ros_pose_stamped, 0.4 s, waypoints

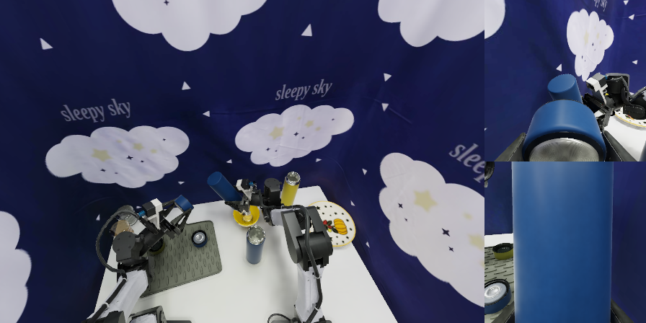R 429 16 164, 20 98 -6, 98 -20 8, 65. L 310 167 271, 74 -66 14, -67 -74 7, 65. Camera -59 -38 865, 70 0 -72, 0 -100 0
right_pose: {position: {x: 0.4289, y: 0.0159, z: 0.1639}, orientation: {x: -0.547, y: -0.480, z: -0.549, w: 0.412}}
right_gripper: {position: 0.0645}
left_pose: {position: {x: 0.3099, y: 0.1672, z: 0.2714}, orientation: {x: 0.619, y: -0.212, z: 0.697, w: 0.293}}
left_gripper: {position: 0.0646}

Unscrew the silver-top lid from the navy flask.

right_pose: {position: {x: 0.4284, y: 0.0042, z: 0.1572}, orientation: {x: -0.549, y: -0.436, z: -0.543, w: 0.463}}
right_gripper: {position: 0.0236}
left_pose: {position: {x: 0.3099, y: 0.1672, z: 0.2715}, orientation: {x: 0.619, y: -0.212, z: 0.697, w: 0.293}}
left_gripper: {position: 0.0242}
